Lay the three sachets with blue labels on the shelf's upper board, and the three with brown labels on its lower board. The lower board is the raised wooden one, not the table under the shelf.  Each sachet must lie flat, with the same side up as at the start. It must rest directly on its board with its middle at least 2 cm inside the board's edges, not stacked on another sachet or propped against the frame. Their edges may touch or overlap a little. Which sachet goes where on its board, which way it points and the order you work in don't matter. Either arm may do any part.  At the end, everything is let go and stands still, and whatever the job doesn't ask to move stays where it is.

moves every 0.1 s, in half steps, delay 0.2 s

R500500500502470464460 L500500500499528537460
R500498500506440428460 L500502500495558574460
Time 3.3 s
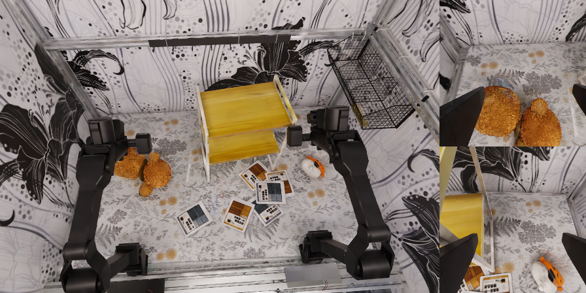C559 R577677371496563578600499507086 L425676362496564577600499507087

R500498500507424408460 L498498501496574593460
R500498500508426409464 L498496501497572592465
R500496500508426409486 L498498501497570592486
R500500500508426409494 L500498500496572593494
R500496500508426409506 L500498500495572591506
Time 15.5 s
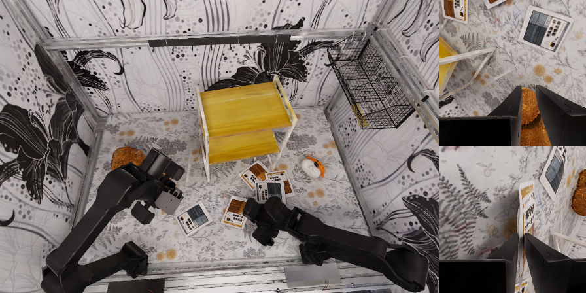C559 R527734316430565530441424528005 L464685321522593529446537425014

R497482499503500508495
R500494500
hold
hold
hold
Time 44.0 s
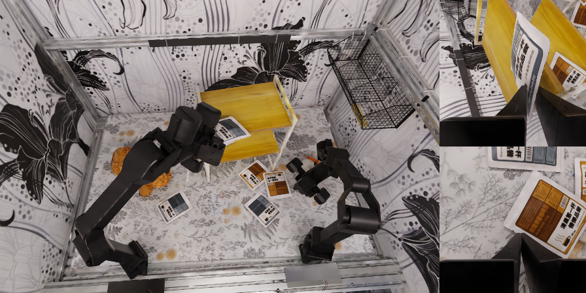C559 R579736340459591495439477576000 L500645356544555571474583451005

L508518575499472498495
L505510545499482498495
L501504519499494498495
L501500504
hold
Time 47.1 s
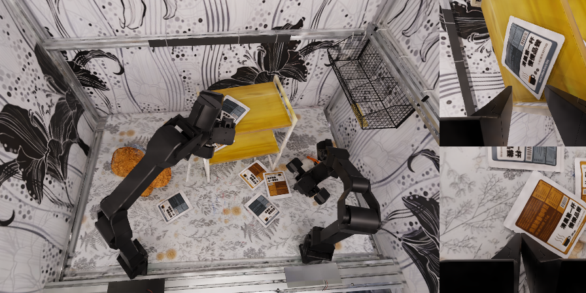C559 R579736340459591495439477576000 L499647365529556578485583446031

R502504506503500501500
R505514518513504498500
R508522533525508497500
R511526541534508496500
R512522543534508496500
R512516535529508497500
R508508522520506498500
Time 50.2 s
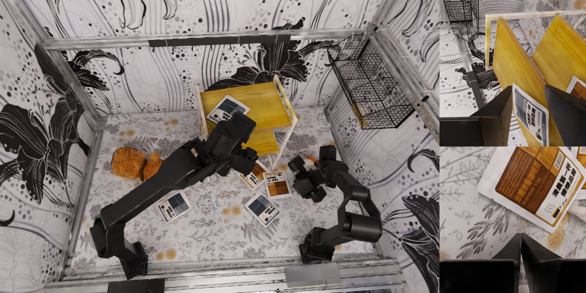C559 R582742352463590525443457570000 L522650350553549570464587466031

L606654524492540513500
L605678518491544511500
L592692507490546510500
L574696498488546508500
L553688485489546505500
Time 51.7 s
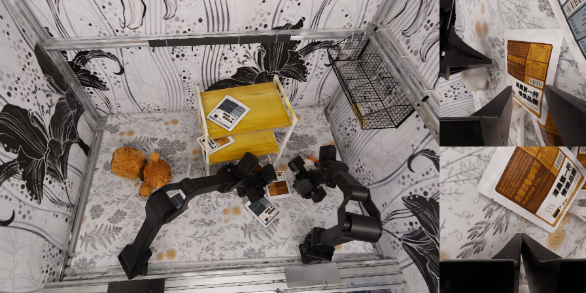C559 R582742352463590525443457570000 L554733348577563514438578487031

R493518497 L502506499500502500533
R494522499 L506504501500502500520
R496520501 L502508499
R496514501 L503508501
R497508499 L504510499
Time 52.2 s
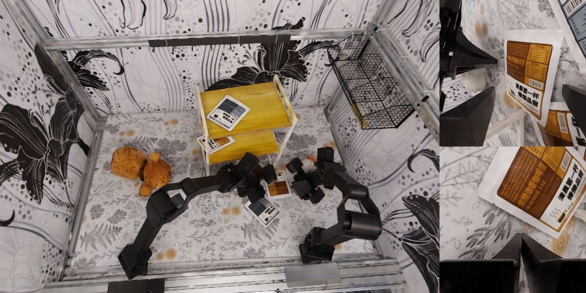C559 R581746352463590525443457570000 L555733348577563513438578487065

R499504498 L504512499
R500502500 L506506498
L506504501
L508502502
L511502502
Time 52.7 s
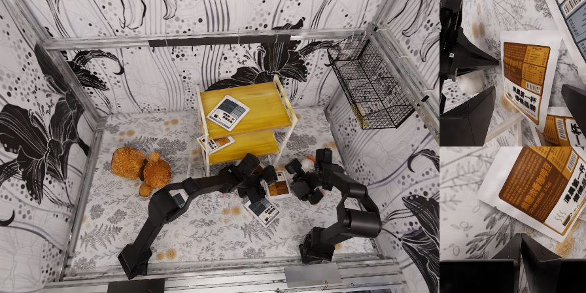C559 R581747352463590525443457570000 L556735348577563513438578487065

L511502502
L508500502
L510500500
L511502502
L510502500
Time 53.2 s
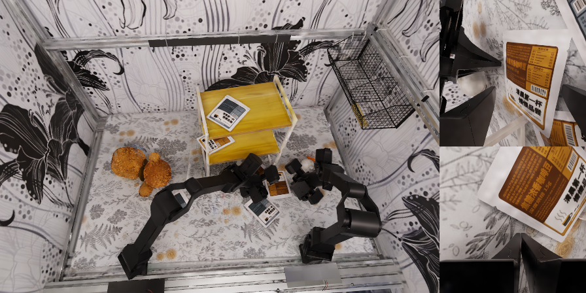C559 R581747352463590525443457570000 L558735349577563513438578488065

L508500502
L508500502
L508502502
L508500502
L510502500
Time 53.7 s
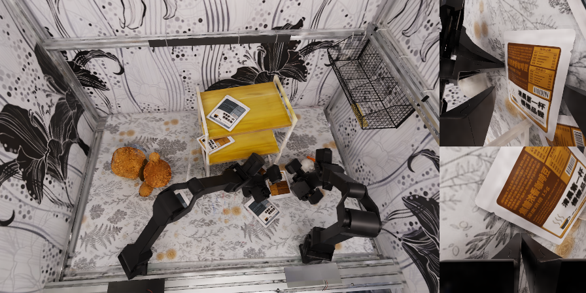C559 R581747352463590525443457570000 L560736349577563513438578488065

L510502500
L507502500
hold
hold
hold
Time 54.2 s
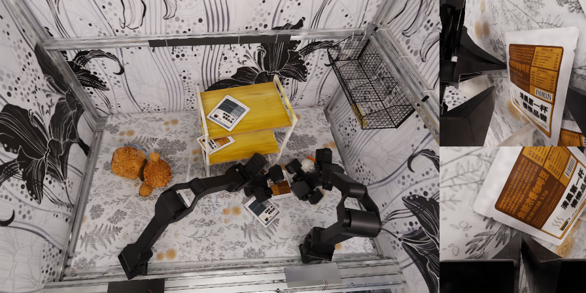C559 R581747352463590525443457570000 L562736349577563513438578488065

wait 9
L497500499500500500460
L493500497500500500460
L492500498500502500460
L490500500500500500472
L492500498500500500490
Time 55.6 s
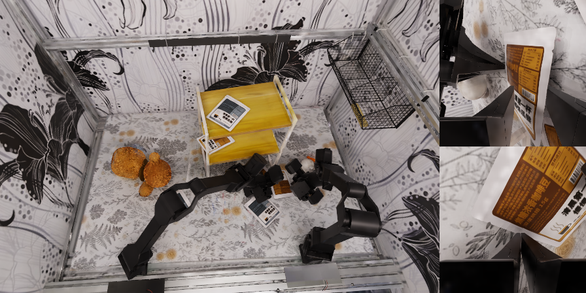C559 R581747352463590525443457570000 L562736349576563513438578488019

L490504500500500500493
R509492499 L490496500498500501494
R517482500 L488486501499498503494
R513484501 L493490500
R507482500 L497490492503498493495
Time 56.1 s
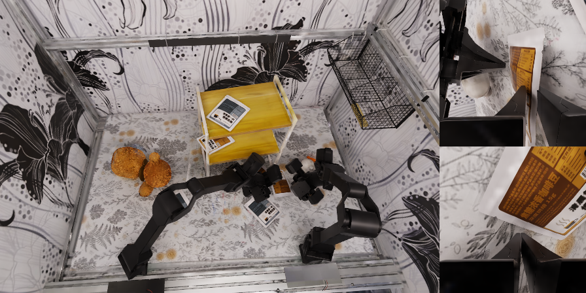C559 R582746351463590525443458571000 L560734349577563512438578488006

R508476497 L496486488501496484495
R509472496 L496482483502494482495
R512474499 L497482485503494483496
R506486498 L499486488504496488497
R502496499 L498492494502498492497
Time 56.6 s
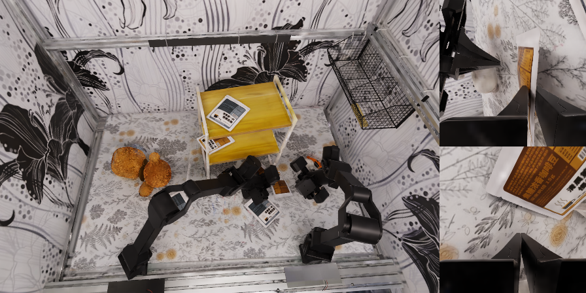C559 R585740351463590525443457571000 L559730346582554517447584487004

L498492494501498494497
L498494494501498494497
L498492494501498494497
L499490496502498492497
L500492493500498493497
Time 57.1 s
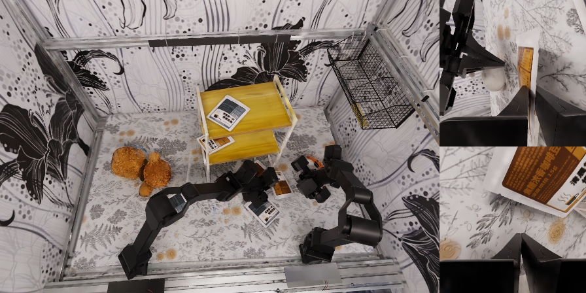C559 R585740351463590525443457570000 L558728344585549519452587488004

L497494492501498494497
L498492494501498494497
L498492494503498493497
L499494496
hold
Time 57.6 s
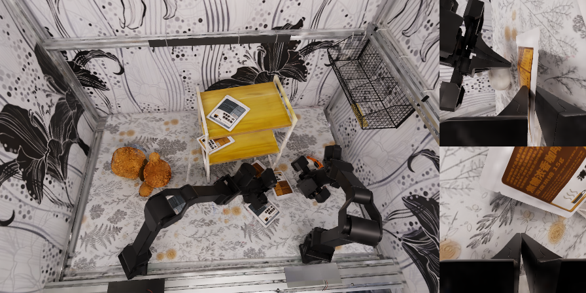C559 R585740351463590525443457570000 L558727343587544520457590488004

hold
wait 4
L496496498
L487482495501494502497
L475468488502488506497
L461454483502482511497
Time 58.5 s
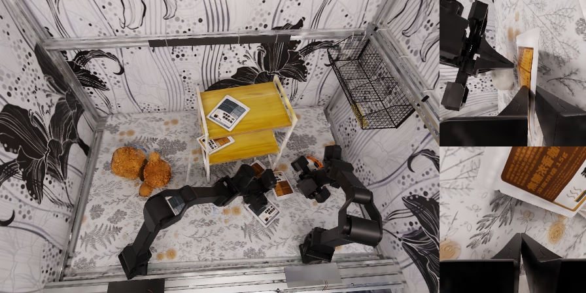C559 R585740351463590525443457570000 L557724342588543522458590488004

L445444477505480514497
L429438474507476517497
L412438471509474516497
L400444467510474518497
L391450466511474516497
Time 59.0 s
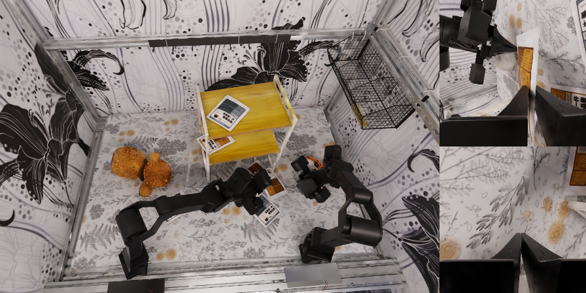C559 R585740351463590525443457570000 L545711337578551537451586485004

L387458466512474518497
L389466469511476516497
L397474474510480515497
L412482481511482512497
L434490485508486509497
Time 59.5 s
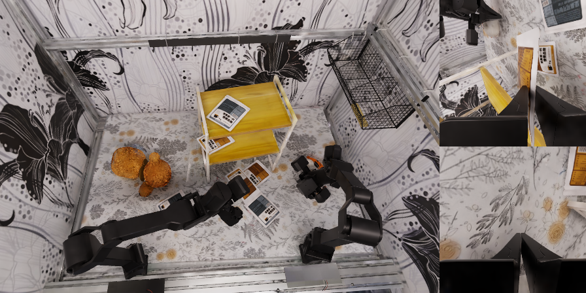C559 R585740351463590525443457570000 L515698328558556559442579482004

L460496491505492504497
L483498497
hold
hold
hold
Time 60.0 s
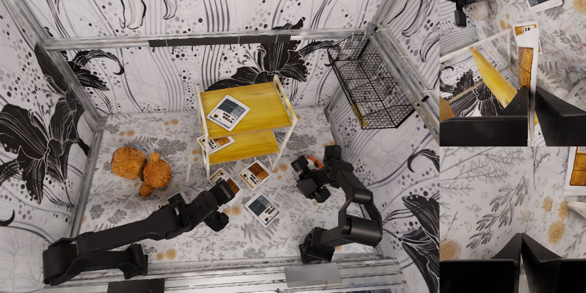C559 R585740351463590525443457570000 L506697326552555565440578482004

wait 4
L506500505
L524490520501496494497
L546480539499490488497
L565472560499486481497
L579472577500484476497
L587478588501482473497
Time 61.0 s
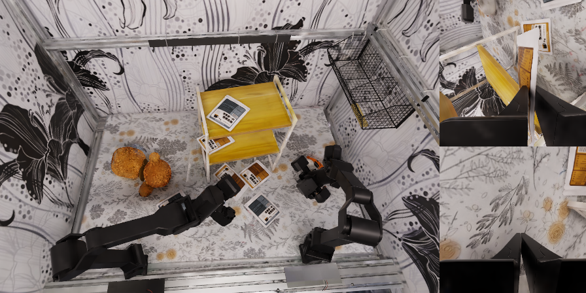C559 R585740351463590525443457570000 L514693333552552568447582479004

L591488597500482471497
L587496602500482468497
L580506603501484470497
L567514594502484474497
L553520580501488477497
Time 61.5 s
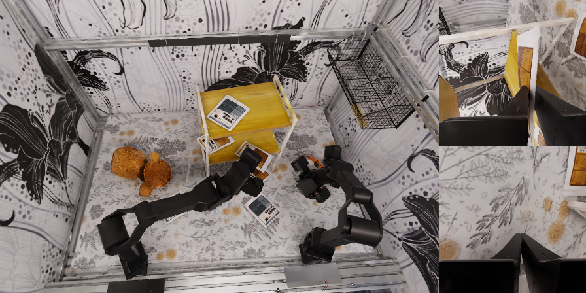C559 R585740351463590525443457570000 L535692357552538576473592473004

L536518563502490482497
L522512539500494490497
L509506516
hold
hold
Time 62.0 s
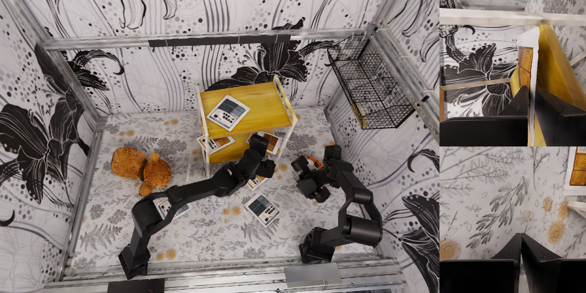C559 R585740351463590525443457570000 L543696370551531581487595472004

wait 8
L501508504487502509521
L504516509474502515521
L500512500481500511518
L493502490494500502500
L491502484
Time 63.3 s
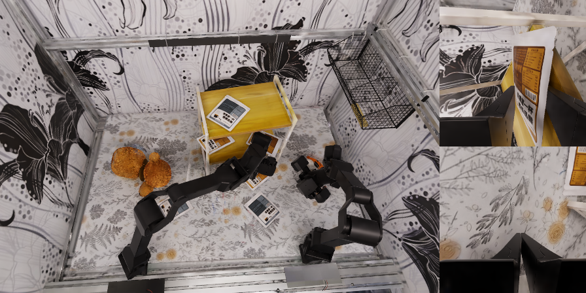C559 R585740351463590525443457570000 L544698371549542577481591463026

L492496488
L492500488
L493500490
L493500490
L494498492
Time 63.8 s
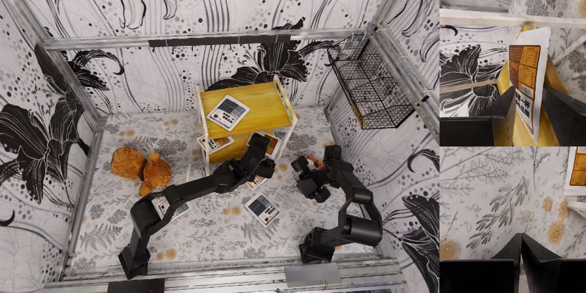C559 R585740351463590525443457570000 L542698368549543576480590462025

L493498493
L494500492
L494492487
L489482484
L493484486
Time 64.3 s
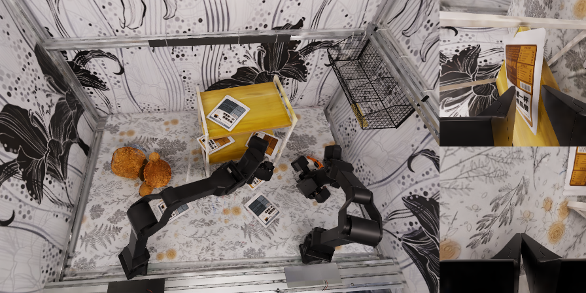C559 R585740351463590525443457570000 L540698366549543576480590462025

L495494493
hold
hold
L498496501
L500496500
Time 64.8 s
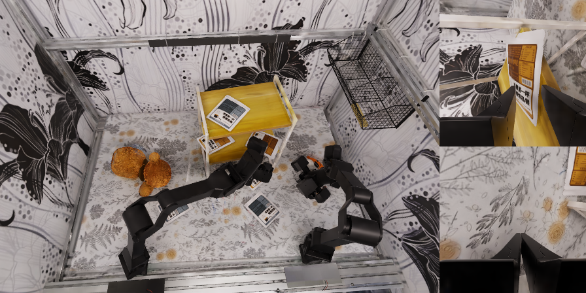C559 R585740351463590525443457570000 L539696364549543576480590462025

hold
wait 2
R494486502
R482450502504500499500
R461406496509502499500
R446370479513502498500
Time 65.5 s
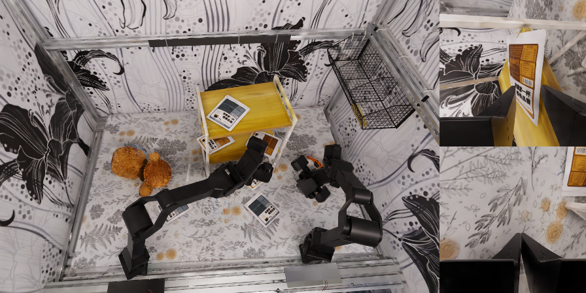C559 R584737351463590525443457570000 L539696364549543576480590462025

R438352455516502501500
R440354430517502503500
R451374415516502506500
R465406417512502506500
R480444443508500504500
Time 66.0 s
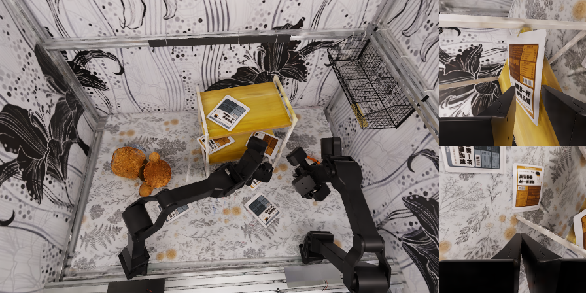C559 R571705341463585537444448565000 L539696364549543576480590462025

R493476476
R499496496
hold
hold
hold
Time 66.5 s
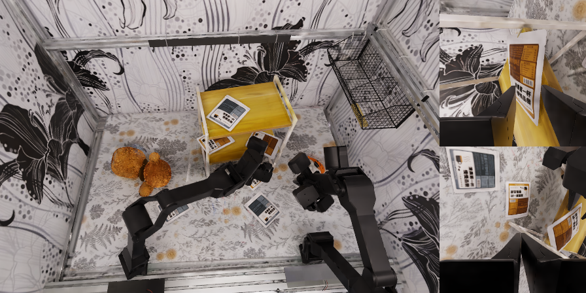C559 R567695332461583541446444562000 L539696364549543576480590462025

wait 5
R495496493497500499500
R490486485488500494500
R482474474479498488500
R480466468479496483500
R486468469483496482500
R491478480488498486500
R496492491494500495500
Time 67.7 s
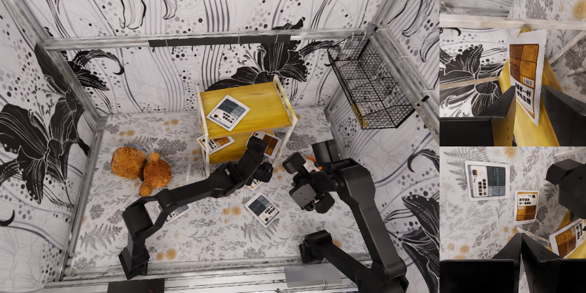C559 R563688326469591529439458567000 L539696364549543576480590462025

hold
hold
hold
hold
hold
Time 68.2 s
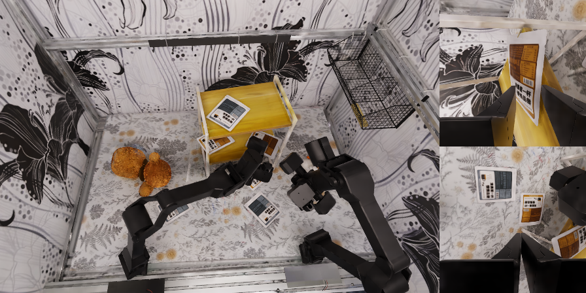C559 R563688325472592526438462569000 L539696364549543576480590462025

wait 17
L500500500499498498500
L500498500495496493500
L502500499490492485500
L501502502486488476500
L502500503483486468500
L501502502479484463500
L501500502477482460500
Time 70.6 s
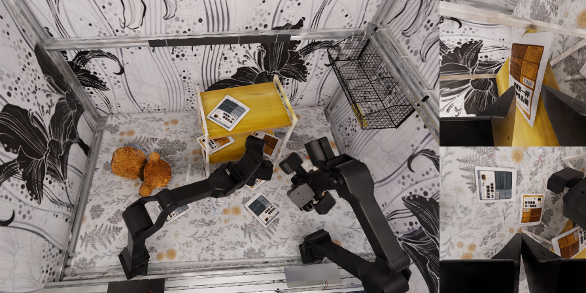C559 R563688325472592526438462569000 L539696364549542576497588454025

L501502502473480458500
L502498503474480455500
L502498503473480453500
L501500502473480453500
L501502502473480453500
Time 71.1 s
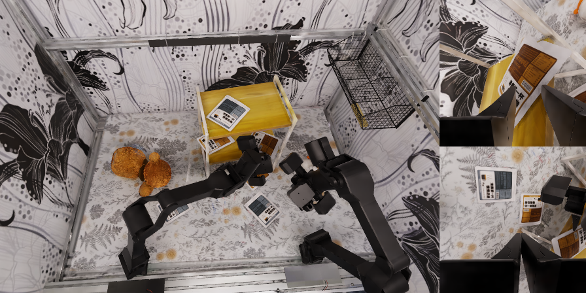C559 R563688325472592526438462569000 L539696364551539577533573440025

L501500502475482457500
L501500502477484463500
L501498502479486466500
L501500502482490471500
L501502502488492479500
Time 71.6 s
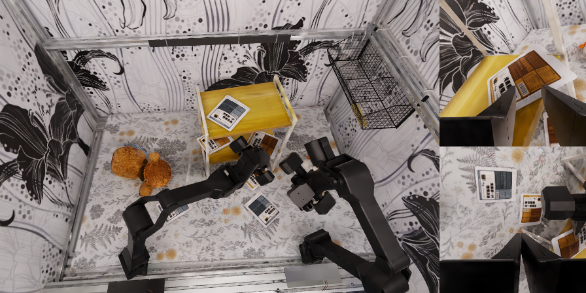C559 R563688325472592526438462569000 L539697364552537577565541436025

L498502501492496488500
L498500501497498495500
hold
hold
hold
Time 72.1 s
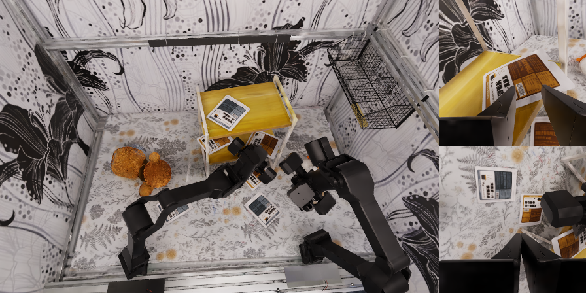C559 R563688325472592526438462569000 L540697364553536577573527437025

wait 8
L508500504498496489500
L524496517488490465500
L537496523483488446500
L531498520484492453500
L516500509491496477500
L504498502
